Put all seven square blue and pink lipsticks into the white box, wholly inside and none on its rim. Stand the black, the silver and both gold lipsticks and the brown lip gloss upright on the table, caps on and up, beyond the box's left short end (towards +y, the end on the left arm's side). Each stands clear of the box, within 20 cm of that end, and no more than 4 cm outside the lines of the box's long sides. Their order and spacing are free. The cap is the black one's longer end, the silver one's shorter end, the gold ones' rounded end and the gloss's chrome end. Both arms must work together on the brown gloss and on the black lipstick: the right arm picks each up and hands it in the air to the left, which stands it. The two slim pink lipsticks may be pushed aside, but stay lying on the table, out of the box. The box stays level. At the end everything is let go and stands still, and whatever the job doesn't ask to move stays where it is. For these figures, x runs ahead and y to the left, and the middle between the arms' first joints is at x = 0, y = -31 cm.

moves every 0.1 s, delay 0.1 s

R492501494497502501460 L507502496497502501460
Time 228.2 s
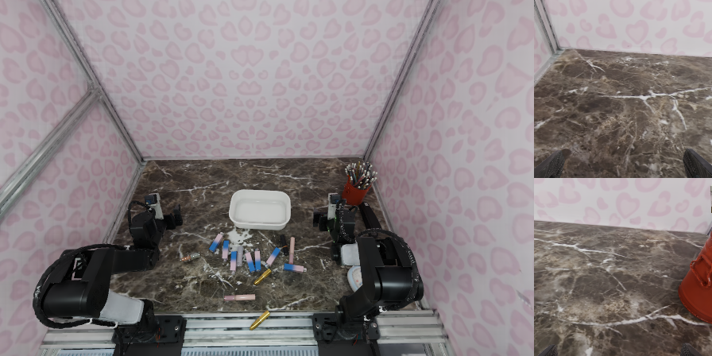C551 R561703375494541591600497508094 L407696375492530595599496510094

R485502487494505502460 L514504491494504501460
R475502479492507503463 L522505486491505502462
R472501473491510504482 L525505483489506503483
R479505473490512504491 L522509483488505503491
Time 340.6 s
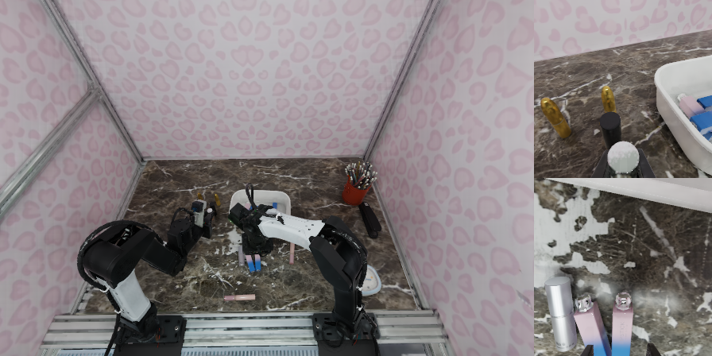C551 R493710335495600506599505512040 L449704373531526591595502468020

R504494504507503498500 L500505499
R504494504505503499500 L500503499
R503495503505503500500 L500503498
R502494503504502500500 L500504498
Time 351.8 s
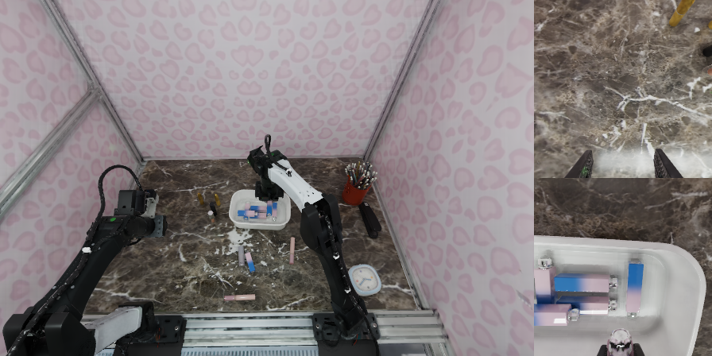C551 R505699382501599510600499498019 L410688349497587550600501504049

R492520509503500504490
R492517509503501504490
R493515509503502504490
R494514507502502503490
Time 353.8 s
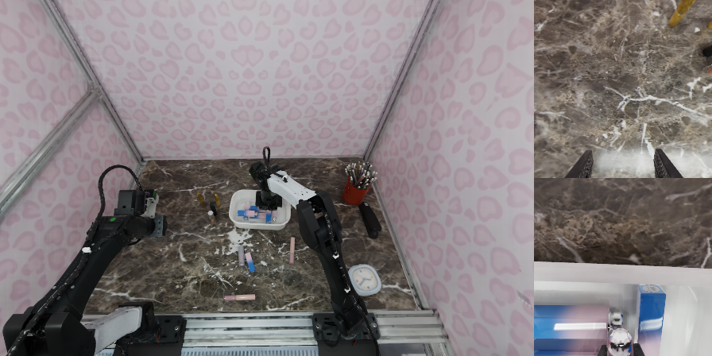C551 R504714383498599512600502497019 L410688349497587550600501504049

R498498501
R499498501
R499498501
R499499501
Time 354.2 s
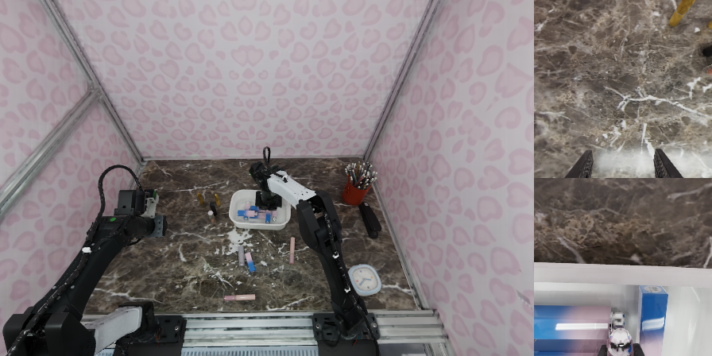C551 R503714383498599512600503496019 L410688349497587550600501504049

R499498501
R499498501
R499498501
hold
hold
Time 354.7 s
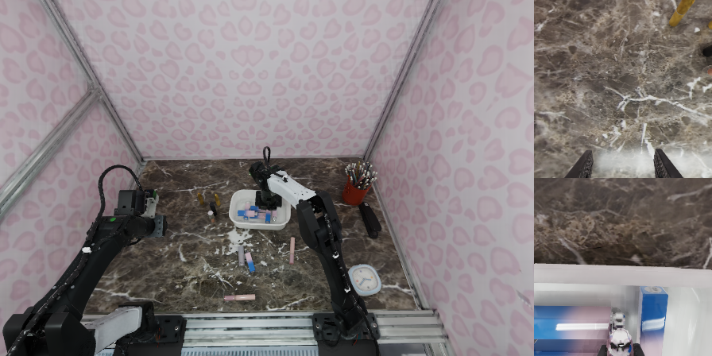C551 R503714383498599512600503496019 L410688349497587550600501504049

hold
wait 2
R501500500500500499519
R501501500500500499519
R501501500500500499516
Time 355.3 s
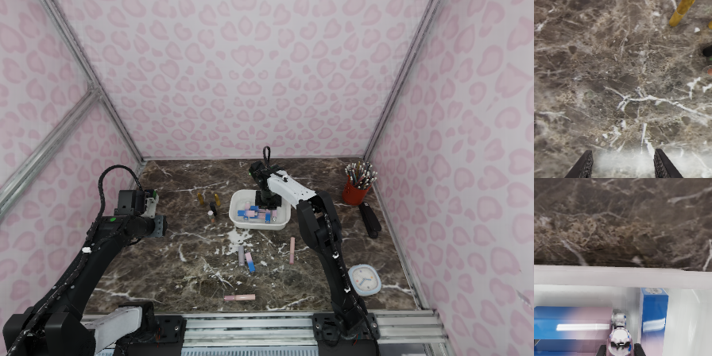C551 R503714384497599512600503496028 L410688349497587550600501504049

R502501499
hold
hold
R501490499
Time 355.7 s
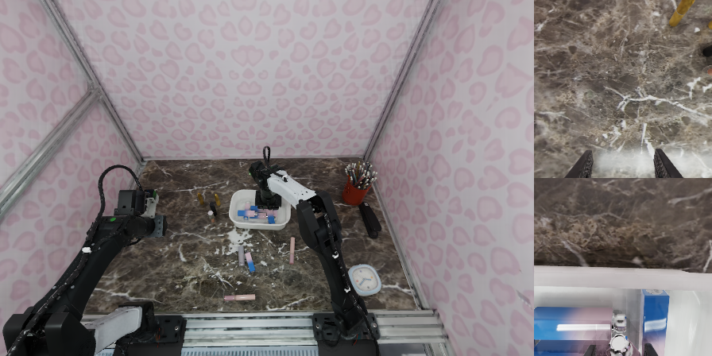C551 R503714384497599512600503496036 L410688349497587550600501504049

R501480499
R497463491502500500500
R495452482503499500500
R490444466504498500500
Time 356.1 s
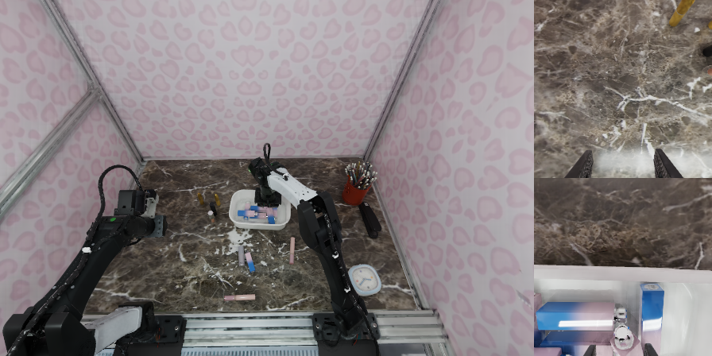C551 R503710384498599512600503496036 L410688349497587550600501504049

R483432456506497501500
R482436453508497502500
R486450454506498501500
R492466458504499499500
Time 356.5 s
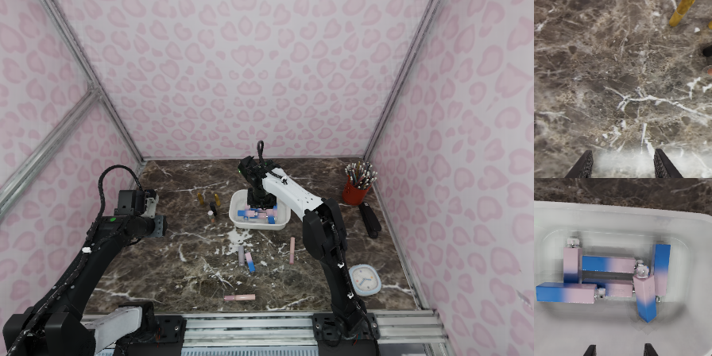C551 R496694372496598517600504501036 L410688349497587550600501504049

R492481460504500499500
R491489458504500499500
R490490461505500501500
R486492465508500503500
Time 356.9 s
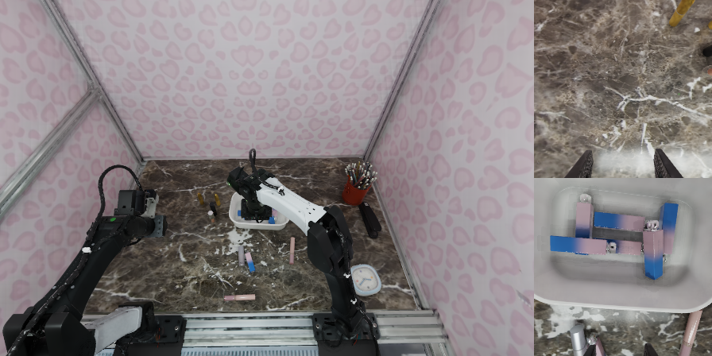C551 R492691355500599516600500504036 L410688349497587550600501504049

R486496468509500504500
R488497474509501504500
R486501475509500505500
R485504475510500505500
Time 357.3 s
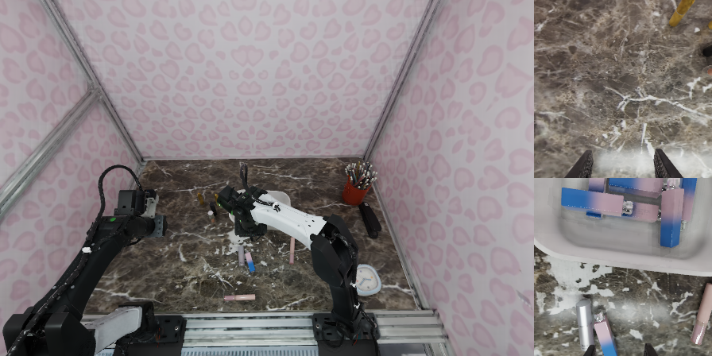C551 R488694344500598520600499506036 L410688349497587550600501504049

R489501481508500505500
R487502482509500505500
R486504482510500506500
R487508478510499505500
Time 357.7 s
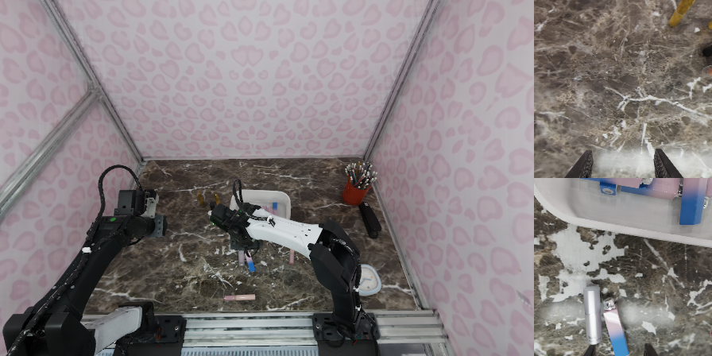C551 R485700336500597524600498508036 L410688349497587550600501504049

R486508477509498505500
R488500488508500506500
R490498493509501506500
R492498494509500506500
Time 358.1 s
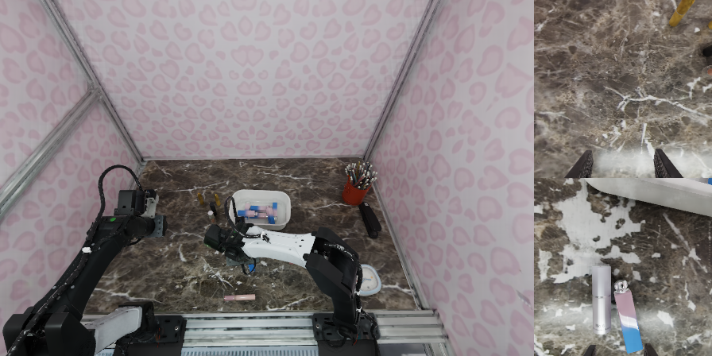C551 R482705329499596528599498511036 L410688349497587550600501504049

R494499492508500505500
R494498492507499505500
R493495495507499505500
R494494497507499505500
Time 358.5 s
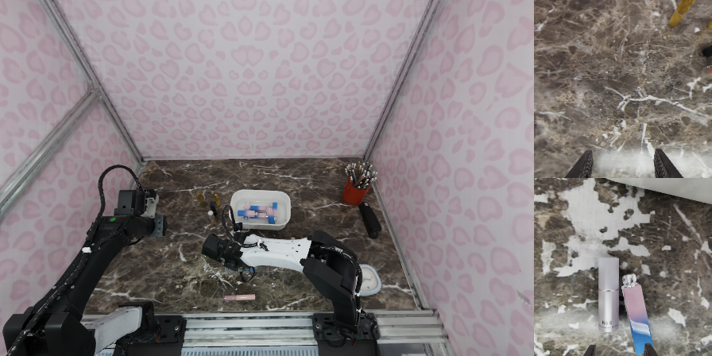C551 R481708325498595532599498512036 L410688349497587550600501504049

R495495496507499505500
R496495496506499504500
R497495496506499504500
R496494497506499504500
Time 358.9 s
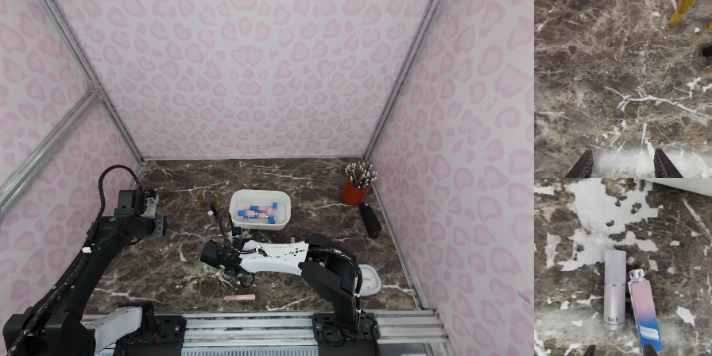C551 R479710323496594534599499514036 L410688349497587550600501504049

R498494498505500504500
R498492500504500504500
R499491501504500503500
R500490501504500503500
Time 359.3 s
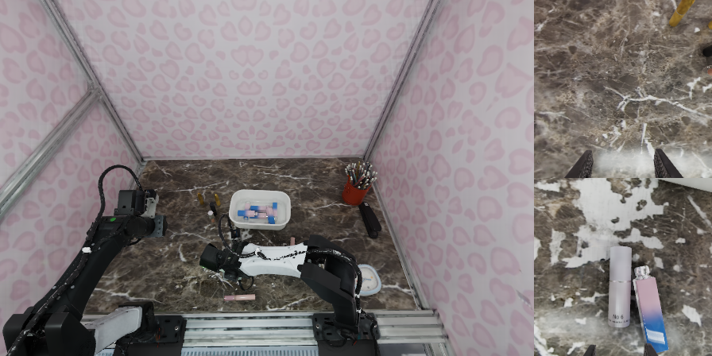C551 R479711323495593536599499515036 L410688349497587550600501504049

R500490501504500503500
R500491501503500503500
R500491501503500503500
R499493501
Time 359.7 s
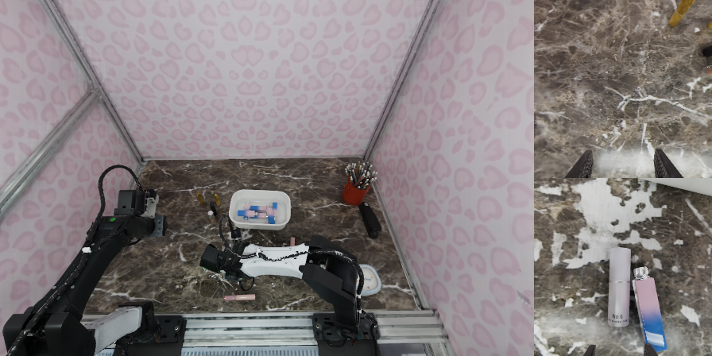C551 R479710323494593537599500515036 L410688349497587550600501504049

R499496500
R500500500
hold
hold
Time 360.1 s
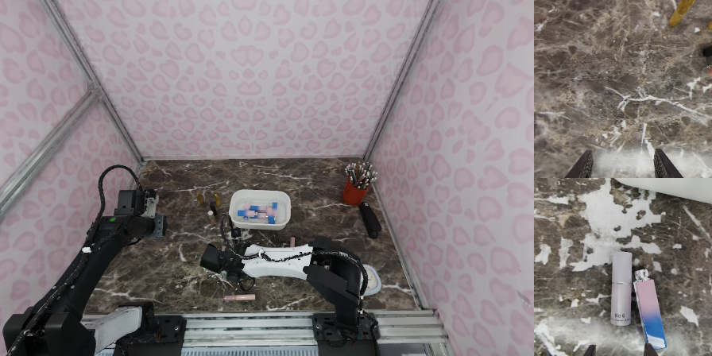C551 R479709323493592539599502515036 L410688349497587550600501504049

hold
hold
R499503506499500499490
R498506510499501499490
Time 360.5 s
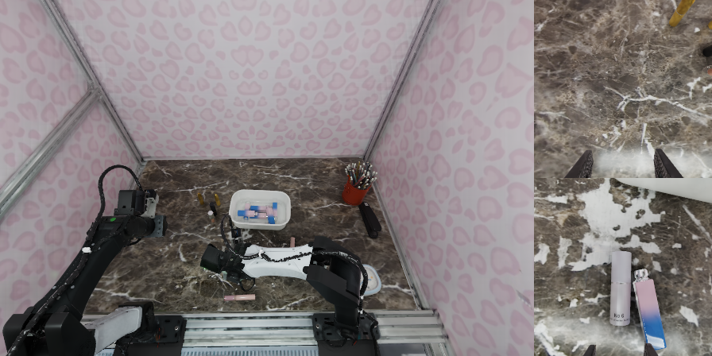C551 R479709323493592539599502515032 L410688349497587550600501504049

R497507511499501499495
R495510511
R494513510
R494514509
